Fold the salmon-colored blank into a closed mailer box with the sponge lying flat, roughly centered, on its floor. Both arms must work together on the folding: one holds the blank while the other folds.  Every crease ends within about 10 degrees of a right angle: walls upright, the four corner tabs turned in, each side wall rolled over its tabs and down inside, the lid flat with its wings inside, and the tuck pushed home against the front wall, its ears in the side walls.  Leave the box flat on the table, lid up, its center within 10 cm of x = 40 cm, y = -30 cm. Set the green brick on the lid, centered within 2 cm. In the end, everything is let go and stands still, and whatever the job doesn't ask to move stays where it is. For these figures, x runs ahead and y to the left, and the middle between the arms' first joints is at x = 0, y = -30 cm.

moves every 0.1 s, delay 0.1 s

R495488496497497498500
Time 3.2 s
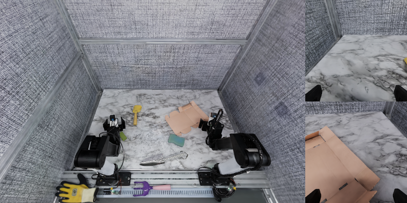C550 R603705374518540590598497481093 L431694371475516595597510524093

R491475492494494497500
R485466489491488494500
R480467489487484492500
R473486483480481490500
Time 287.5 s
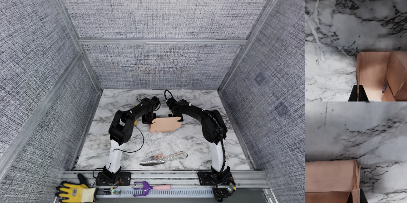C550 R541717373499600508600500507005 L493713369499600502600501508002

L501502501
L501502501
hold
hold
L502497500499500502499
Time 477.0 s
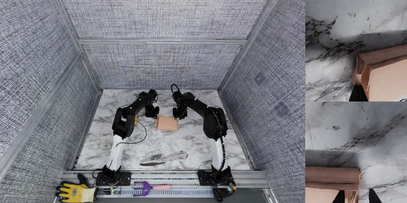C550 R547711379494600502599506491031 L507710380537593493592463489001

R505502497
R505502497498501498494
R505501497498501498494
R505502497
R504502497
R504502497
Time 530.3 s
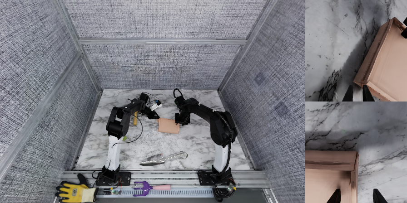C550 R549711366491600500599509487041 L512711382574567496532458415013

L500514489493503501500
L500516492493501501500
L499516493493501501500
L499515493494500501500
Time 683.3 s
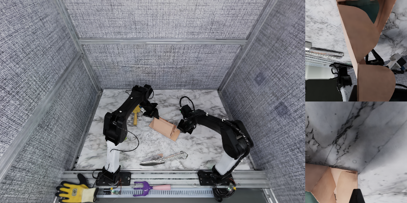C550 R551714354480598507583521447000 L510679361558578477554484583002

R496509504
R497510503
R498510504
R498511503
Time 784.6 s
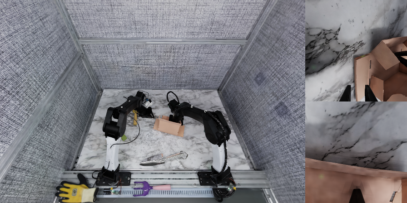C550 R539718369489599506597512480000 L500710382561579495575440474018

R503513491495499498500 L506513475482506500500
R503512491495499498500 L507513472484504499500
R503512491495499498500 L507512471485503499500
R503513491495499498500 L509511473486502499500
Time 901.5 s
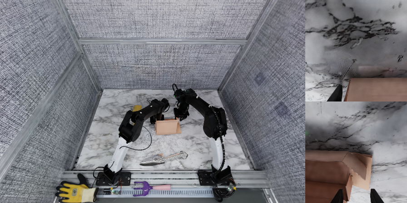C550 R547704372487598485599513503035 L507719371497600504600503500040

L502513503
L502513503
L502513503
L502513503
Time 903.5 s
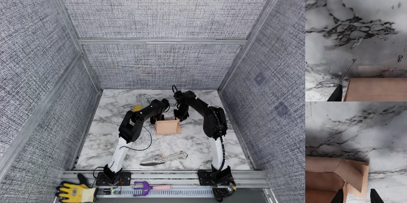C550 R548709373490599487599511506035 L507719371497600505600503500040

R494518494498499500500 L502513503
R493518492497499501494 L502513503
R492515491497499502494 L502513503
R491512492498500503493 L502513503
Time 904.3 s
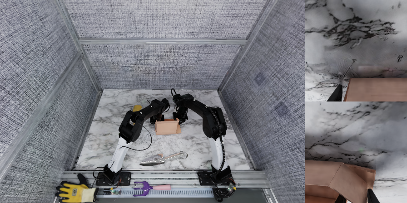C550 R546714370489598485599512507024 L507719371496600505600504500040

R488503494499501508489 L502513503
R487503496499501509493 L502513502
R487504497499501510491 L502513503
R488503497499500512495 L502513503
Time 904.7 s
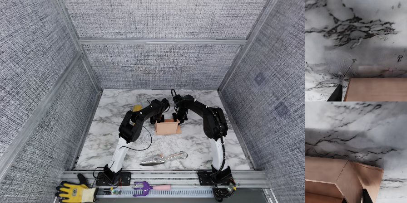C550 R544715368483597484598518507011 L507719371496600505600504500040

R490502497500500510500 L502513503
R492502499500500507500 L502513502
R495502500500500505500 L502513502
R496502500499500504500 L502513502
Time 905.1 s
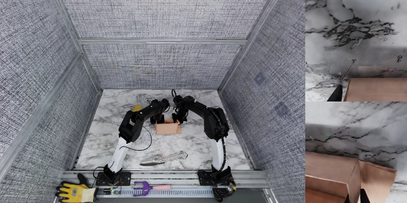C550 R542715367478596484597524507009 L507719371496600505600504500040

R496502500499500503500 L502513502
R496502500 L502513502
R497502500 L502513502
R498503500 L502513502
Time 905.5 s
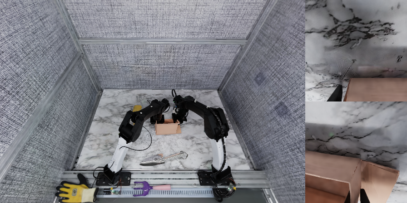C550 R542714367476596484596525507009 L507719371496600505600504500040

R499503500 L502513502
R499503500 L501513502
R499503500 L501513502
R500503500 L502512502
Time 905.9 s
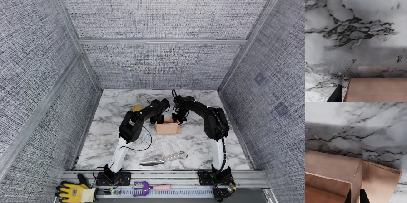C550 R541715367475595483596527507009 L507719371496600505600504500040

R500503500 L502512502
R500502500 L502512502
R500502501 L502513502
R500502501 L502512502
L502513502
L501513502
L502513502
L502513502
L502513502
L502513502
L501512502
R499502501 L502513502
R497502500 L502513502
R496501500 L502512502
R495501501 L502512502
R496501501 L502513502
R496501501 L501513502
R496501502 L501513502
R496501502 L502513502
R496501502 L502513502
R497500502 L502513502
R498500502 L502513502
R499499502 L502512502
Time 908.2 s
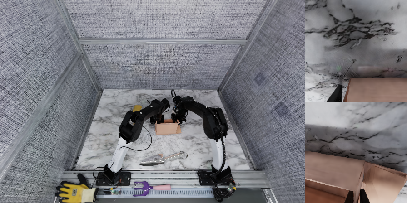C550 R540715367475595483596526506009 L507719371496600505600504500040

R500499502 L502513502
R500499502 L502513502
R500499502 L502513502
R500499502 L502513502
R504499502501501498512 L501513502
R508500501502501496512 L501512502
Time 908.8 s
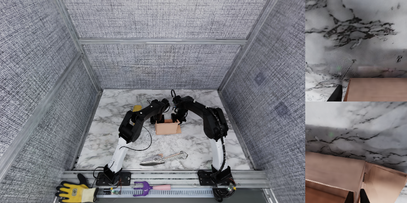C550 R540715368475596484596526507013 L507719372496600505600503501040

R508500499500501496507 L501513502
R512499493498501493510 L502513502
R514498489497500490510 L502513502
R514498488497500489506 L502513502
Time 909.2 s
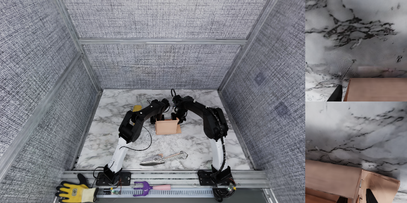C550 R542716370479597489597522507029 L507719372496600505600503501040

R514498487496500487500 L501513502
R514498485496500486500 L501513502
R515498485495501485500 L502513502
R515499484495501485500 L501513502
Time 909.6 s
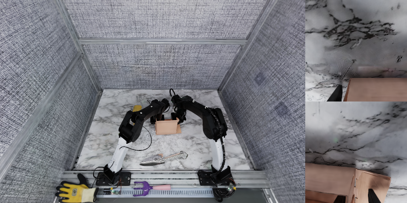C550 R543715371488599491599513508029 L507719372496600505600503501040

R514500485494501488500 L502513502
R513500485494501491500 L502513502
R511499485494501494500 L501513502
R510499485494501495500 L502512502
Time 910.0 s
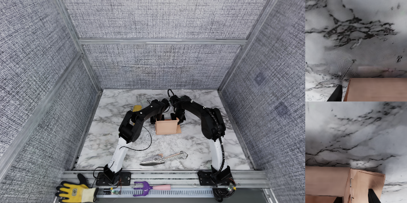C550 R544716371495599491600506507029 L507719372496600505600503501040

R509498485494500496500 L501513502
R509498485494500496500 L502513502
R508498487495500497500 L502513502
R506499490496500498500 L501513502
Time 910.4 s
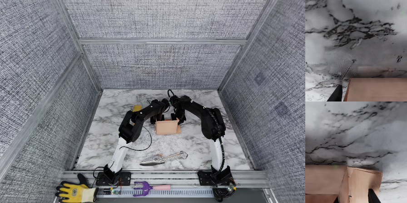C550 R545716369496599489600504507029 L507719372496600505600503501040

R504499492497500498500 L502513502
R503499494 L502513502
R502499497 L501513502
L501513502
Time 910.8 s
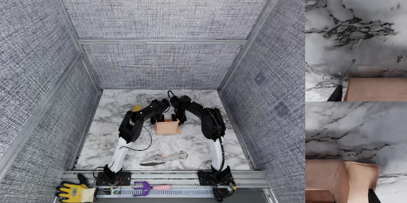C550 R546715367498599486600503507029 L507719372496600505600503501040

L501513502
L501513502
L502513502
L502513502
L502513502
L502513502
L501513502
L501513502
L501513502
L502513502
L501513502
L502513502
L502513502
R495497501500500506500 L501513502
R492495502500500511500 L501513502
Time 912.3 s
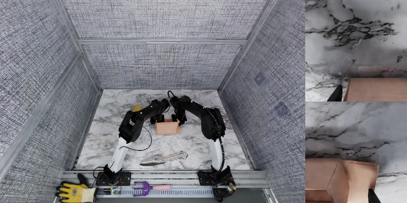C550 R546716367498599486600502507029 L507719372496600505600503501040

R489495502499500515491 L501513502
R487494504499500518491 L501513502
R488495504500499517491 L501513502
R490496503500499515500 L502513502
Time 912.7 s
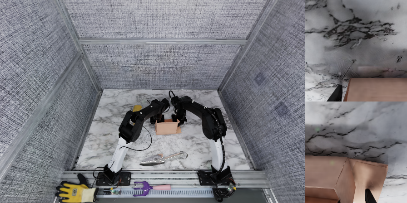C550 R544716366488598484599513506020 L507719372496600505600503501040

R491495503501499511500 L502512502
R492494503501499508500 L501513502
R494494503501499506500 L501512502
R495494503501499505500 L501513502
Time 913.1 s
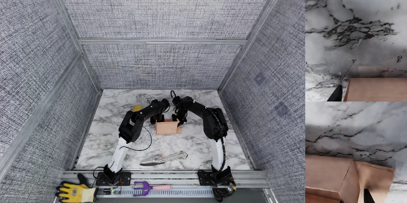C550 R543716366482597484598519506018 L507719372496600505600503501040

R496494503501499505500 L501513502
R497495503501499504500 L501513502
R498496502501500503500 L502513502
R499498502 L501513502
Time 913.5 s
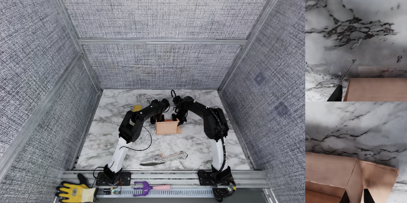C550 R542715367479596484597522507018 L507719372496600505600503501040

L501512502
L501513502
L501513502
L501513502
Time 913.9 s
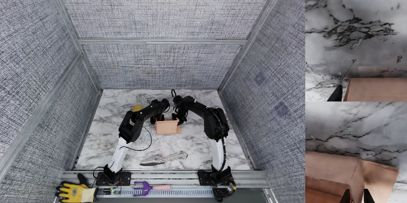C550 R542715367478596485597523507018 L507719372496600505600503501040

L501513502
L502513502
L501513502
L501513502
L502512502
R500499501499499506509 L502513502
R500498502498499513509 L501513502
R500498501498499518508 L501513502
R498497499498499521500 L501513502
R494495495500498521500 L501513502
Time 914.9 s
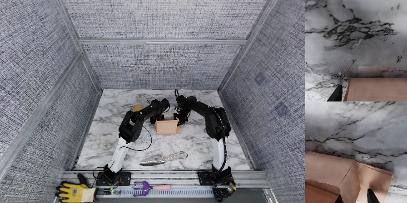C550 R544715368466592482593535504028 L507719372497600505600503501040

R491495494500498521500 L502513502
R491496493501498515500 L501513502
R493496494501498510500 L501512502
R496496496501498506500 L501513502
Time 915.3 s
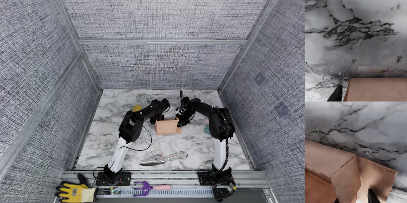C550 R544715366453586482587549504028 L507719372497600505600503501040

R500496497501498504500 L502513502
R502497497500499503500 L502513502
R503498497 L501513502
R502498497 L501513502
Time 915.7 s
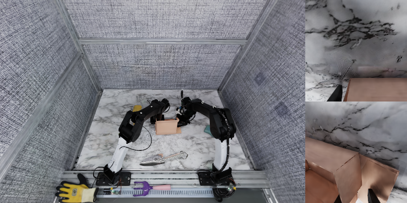C550 R544715366451585483586550505028 L507719372497600505600503501040

R501498496 L501513502
R500498496 L502513502
R500498497 L501513502
R499498498 L501513502
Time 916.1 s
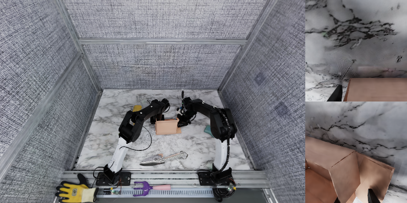C550 R545715365451585482586551505028 L507719372497600505600503501040

R499498498 L501513502
R499498498 L501513502
R499498498 L501513502
R499499498 L501513502
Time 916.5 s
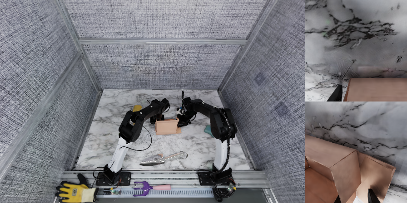C550 R545714365450585482585552506028 L507719372497600505600503501040

L501513502
L501513502
L502513502
L502513502
L502512502
L501513502
L501513502
L501513502
L501513502
L501513502
L501513502
L501513502
L501513502
L501512502
L501513502
L501513502
L501513502
L501513502
L501513502
L501513502
L501512502
L501513502
R498499501500500499500 L501513502
R495499502500500498500 L501513502
R495499506500500495500 L501513502
R496498511501500492500 L502513502
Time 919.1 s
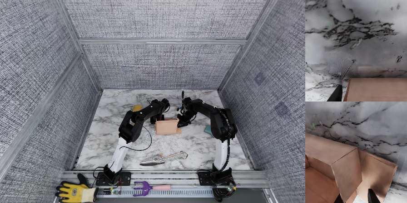C550 R544714364450585481586552505028 L507719372497600505600503501040

R496500514502500489495 L501513502
R498506512501500486495 L501513502
R499513506499501485492 L501513502
R498516502498501486495 L501513502
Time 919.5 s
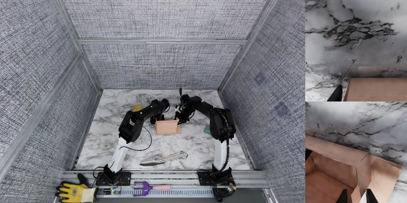C550 R542710368457589485589545508022 L507719372497600505600503501040

R497515501498501489495 L501513502
R495513503498501492500 L501513502
R497512504498502494500 L501513502
R496512504499502495500 L501513502
